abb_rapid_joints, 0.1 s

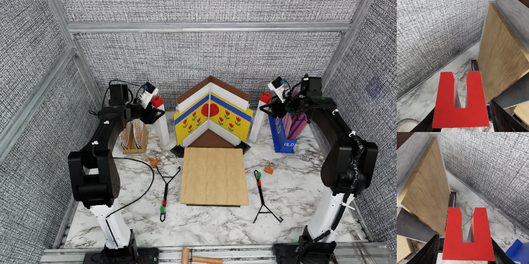R joints -4 112 101 -33 -44 -33, 522 -229 253, 58 66 -49, 75 -67 -1, 57. L joints 4 107 93 -26 41 28, 509 227 248, 61 -61 -50, -71 -71 0, 58. Camera -151 66 873, 65 -1 -76, -2 -100 0
T_ROB_R: MoveAbsJ [-4.4,112.3,101.4,-32.8,-44.3,-32.6], vmax, fine, tool0;
T_ROB_R: g_MoveTo 57.2;
T_ROB_L: MoveAbsJ [3.7,107.3,92.6,-26.1,40.7,28.4], vmax, fine, tool0;
T_ROB_L: g_MoveTo 57.7;

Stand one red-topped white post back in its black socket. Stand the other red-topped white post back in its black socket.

T_ROB_R: MoveAbsJ [-3.9,112.7,100.6,-29.7,-42.7,-31.2], vmax, fine, tool0;
T_ROB_R: g_MoveTo 57.8;
T_ROB_L: MoveAbsJ [3.3,107.7,92.4,-23.4,39.4,26.8], vmax, fine, tool0;
T_ROB_L: g_MoveTo 57.6;
